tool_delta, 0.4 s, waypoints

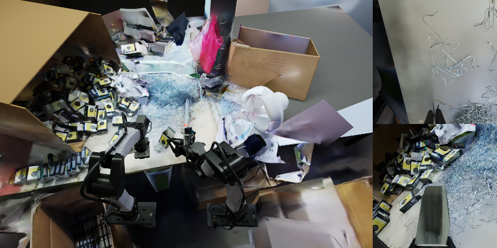R -69 885 428, -79 14 60, 54 61 57, 22. L -196 918 362, 0 100 -4, -13 4 99, 1. Camera 978, 1 86 51, 100 -1 0

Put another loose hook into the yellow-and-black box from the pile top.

R500500500500500500497 L404612385491481521499
